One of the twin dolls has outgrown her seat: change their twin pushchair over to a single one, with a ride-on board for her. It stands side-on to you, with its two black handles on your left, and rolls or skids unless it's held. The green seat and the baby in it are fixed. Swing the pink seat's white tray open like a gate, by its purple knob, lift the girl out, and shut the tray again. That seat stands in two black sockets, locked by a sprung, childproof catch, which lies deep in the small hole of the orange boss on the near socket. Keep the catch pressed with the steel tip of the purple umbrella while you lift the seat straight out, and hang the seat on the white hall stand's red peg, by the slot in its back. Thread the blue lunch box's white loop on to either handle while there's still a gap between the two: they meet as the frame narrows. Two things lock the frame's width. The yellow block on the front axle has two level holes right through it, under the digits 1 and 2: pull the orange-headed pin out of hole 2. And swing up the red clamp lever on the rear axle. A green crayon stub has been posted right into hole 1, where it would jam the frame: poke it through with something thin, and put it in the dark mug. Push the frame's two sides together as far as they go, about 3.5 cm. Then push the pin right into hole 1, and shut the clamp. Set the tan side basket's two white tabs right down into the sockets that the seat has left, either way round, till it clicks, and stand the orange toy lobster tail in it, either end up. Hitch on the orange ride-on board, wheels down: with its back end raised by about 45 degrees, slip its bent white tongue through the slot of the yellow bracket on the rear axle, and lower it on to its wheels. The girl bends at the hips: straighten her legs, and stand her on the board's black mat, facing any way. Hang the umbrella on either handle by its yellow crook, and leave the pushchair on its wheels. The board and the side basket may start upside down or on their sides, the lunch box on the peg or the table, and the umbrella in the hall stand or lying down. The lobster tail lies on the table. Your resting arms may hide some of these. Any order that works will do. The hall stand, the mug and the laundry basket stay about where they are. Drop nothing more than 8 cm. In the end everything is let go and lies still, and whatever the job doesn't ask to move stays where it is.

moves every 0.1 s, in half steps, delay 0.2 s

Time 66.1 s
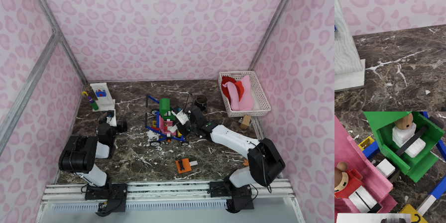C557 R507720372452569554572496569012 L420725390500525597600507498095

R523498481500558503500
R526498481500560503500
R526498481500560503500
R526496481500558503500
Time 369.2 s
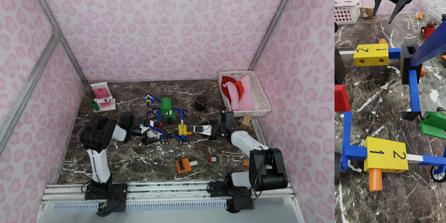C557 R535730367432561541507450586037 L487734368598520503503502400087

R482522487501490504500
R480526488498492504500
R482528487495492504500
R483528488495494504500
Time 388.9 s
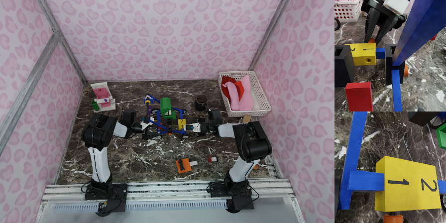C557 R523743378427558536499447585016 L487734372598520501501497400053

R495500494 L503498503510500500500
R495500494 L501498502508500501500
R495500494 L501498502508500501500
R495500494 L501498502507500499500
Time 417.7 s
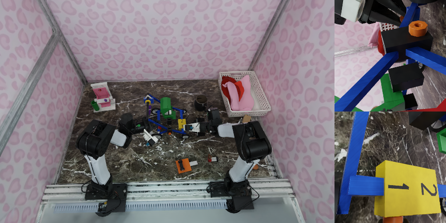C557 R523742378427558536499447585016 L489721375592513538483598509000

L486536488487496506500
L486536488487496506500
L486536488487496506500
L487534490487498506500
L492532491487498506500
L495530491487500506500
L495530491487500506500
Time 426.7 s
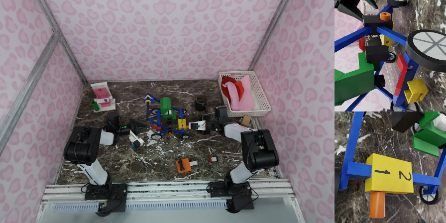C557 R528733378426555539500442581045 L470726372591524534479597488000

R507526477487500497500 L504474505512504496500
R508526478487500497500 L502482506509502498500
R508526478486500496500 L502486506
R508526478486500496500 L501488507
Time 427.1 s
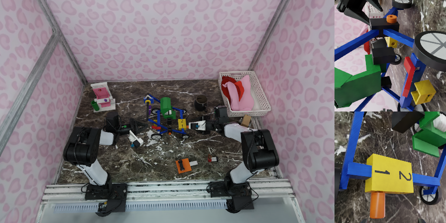C557 R528733378426554539500442581045 L471723371592521533480598493000

R508526478486500496500 L499490506
R508526478487500497500 L499490506
R508526478489500496500 L501490507
R506524479489500496500 L501490507
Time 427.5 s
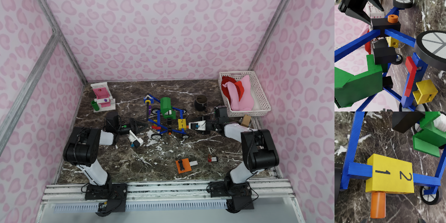C557 R528733378426555539500442582045 L471723371592521533480598493000

R506524479489500496500 L501490507
R505522481489500496500 L501490507
R505522481490500498500 L502490506
R506522482490500498500 L501490504
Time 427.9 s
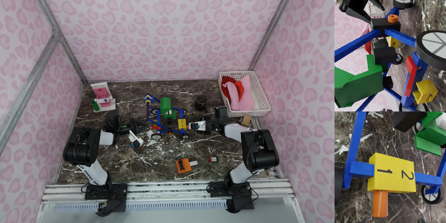C557 R529734377426555538500443582045 L471723371592521533480598493000

R506522482490500498500 L501492504
R506520482490500498500 L501494504
R506520482490500498500 L501496504
R506520482490500498500 L501496504
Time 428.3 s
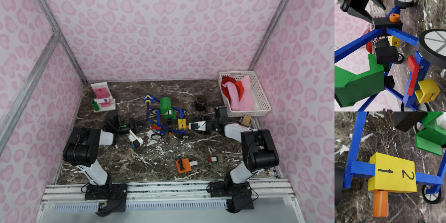C557 R529734377426555538500443582045 L471722371592520533481598494000

R505520483490500498500 L501496504
R525520483488516502500 L501496504
R543516483487530506500 L501496504
R558510489486544511500
R561500502489550512500
R563498508490554513500
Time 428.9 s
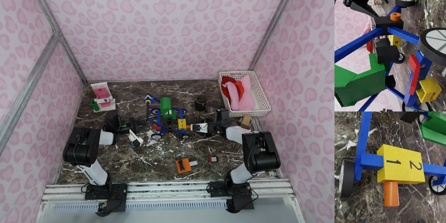C557 R534735374428555542509448585045 L471722372592520533481598495000

R564500510489556512500
R567500510487558513505
R567500510487558513505
R569500509487558513500
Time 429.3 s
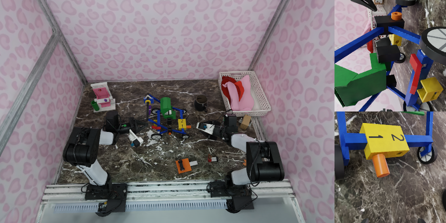C557 R541734375436553555531452582046 L471721372592520533481598495000

R570502508487558513500
R570504508488560514500
R572504506488560514500
R573504505488560514505
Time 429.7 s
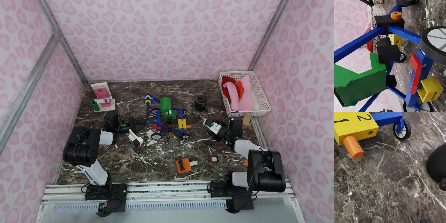C557 R551733376448552568554459573049 L471721372592520533481598495000

R575502507487560513505
R575502507487560513500
R577506503487560513500
R577512497486560514500
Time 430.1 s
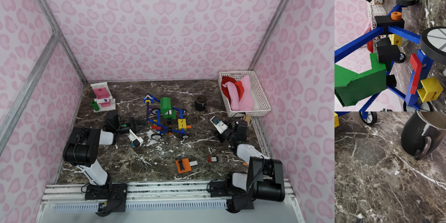C557 R561731377464551578575466557054 L471721372592520533481598495000

R576516493484562515500
R576516493484562515500
R576514493484562515500
R578514491484562515505
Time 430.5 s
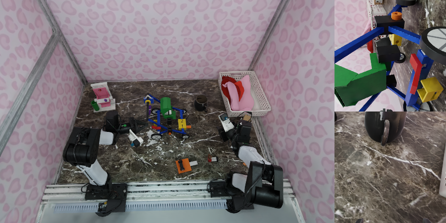C557 R571730378481552583589474537054 L471721372592520533481598495000

R579510493486562514505
R580502497487562513500
R582494500489562512500
R582490503492562512500
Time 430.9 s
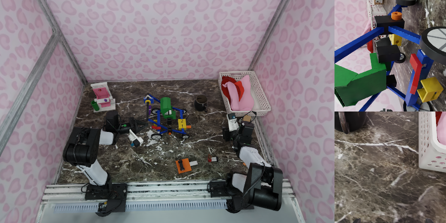C557 R581732377498558582598484513059 L471721372592520533481598495000

R582494500490562513500
R582500496487562513500
R580500494487562513500
R560500495491548508500
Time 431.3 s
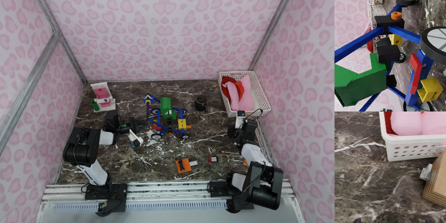C557 R591731378515562577599491488059 L471721372592520533481598495000

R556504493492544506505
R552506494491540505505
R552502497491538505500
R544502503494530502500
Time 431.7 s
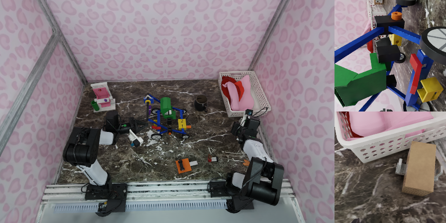C557 R599731378526566570595496468062 L471721372592520533481598495000

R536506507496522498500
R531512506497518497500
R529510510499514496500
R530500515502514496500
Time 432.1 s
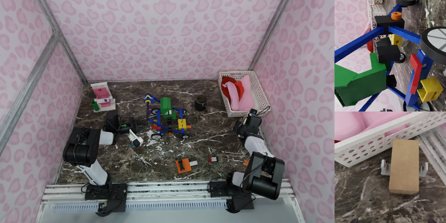C557 R603732378531570565591498458063 L471721372592520533481598495000

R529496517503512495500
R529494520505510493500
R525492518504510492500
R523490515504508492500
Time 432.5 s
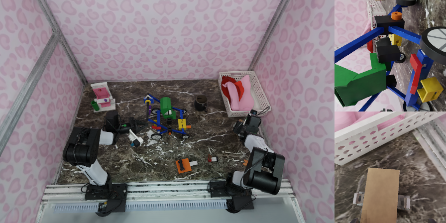C557 R605735378532571563590499456063 L471721372592520533481598495000

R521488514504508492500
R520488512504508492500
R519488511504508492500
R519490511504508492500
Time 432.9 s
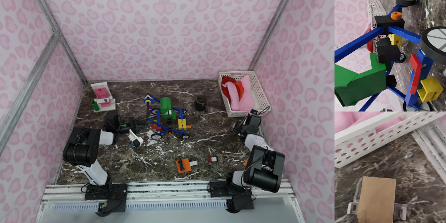C557 R605735379532571563590499456063 L471721372592520533481598495000

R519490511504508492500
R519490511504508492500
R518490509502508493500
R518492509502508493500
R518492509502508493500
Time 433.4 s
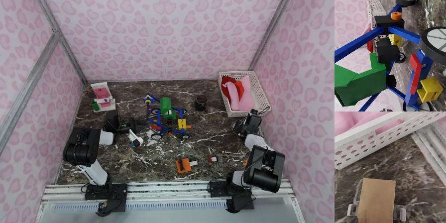C557 R605735379532571563590499455063 L471722372592520533481598495000

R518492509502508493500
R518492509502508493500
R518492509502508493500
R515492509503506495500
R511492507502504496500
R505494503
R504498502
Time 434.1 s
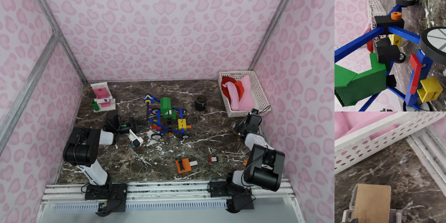C557 R607735380535570562588497453063 L471722372592520533481598495000

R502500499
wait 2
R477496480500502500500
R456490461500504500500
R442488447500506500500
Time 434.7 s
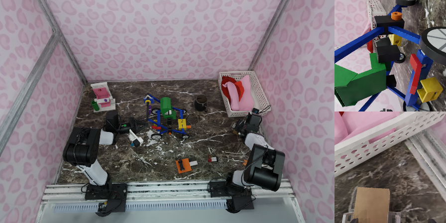C557 R608734380537569563588497452063 L471722372592520533481598495000

R457502450496506501500
R467518447490510503500
R472526446487510503500
R468524444488508502500
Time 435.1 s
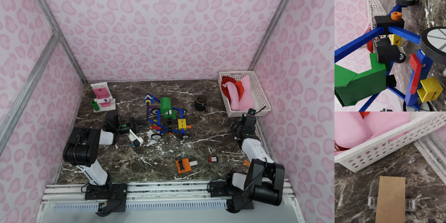C557 R600728377537565566588498452063 L471722372592520533481598495000

R473518450490508500500
R482520455490508500500
R492528468490508500500
R501536476490506500500
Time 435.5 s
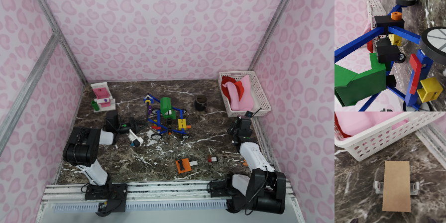C557 R595728373538566565587499450063 L471722372592520533481598495000

R505538483490504500500
R504538489490502500500
R505530493494502499500
R505526496
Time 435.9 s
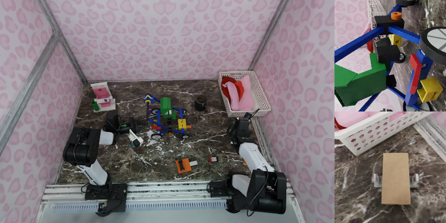C557 R594730372539567563586498449063 L471722372592520533481598495000

R505520493
R502518490
R503516487
R503518487
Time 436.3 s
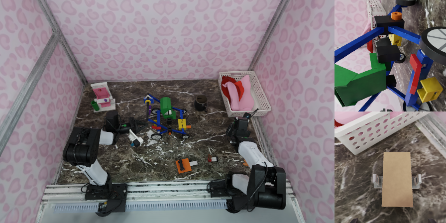C557 R595732373539568562586498449063 L471722372592520533481598495000

R502518486
R503518485
R503518485494502499500
R503518485494502499500
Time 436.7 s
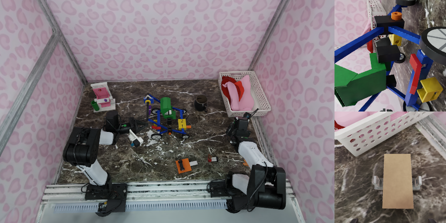C557 R595731373539567563586498449063 L471722372592520533481598495000

R503518485494502499500
R503518485494502499500
R503518485494502499500
R503516487
R502510490
R502504496
R500504497
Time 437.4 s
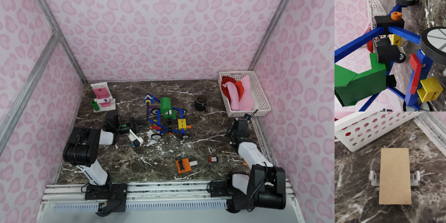C557 R595733372540568561585497448063 L471722372592520533481598495000

R500504497
R500504497
R500504497
hold
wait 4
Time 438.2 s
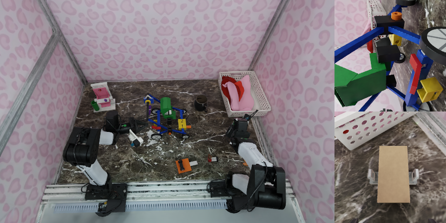C557 R595734371540569561585496448063 L471722372592520533481598495000

R505510509
R511522517
R513526523
R511522527
R507512531506494501500
R504508530506494501500
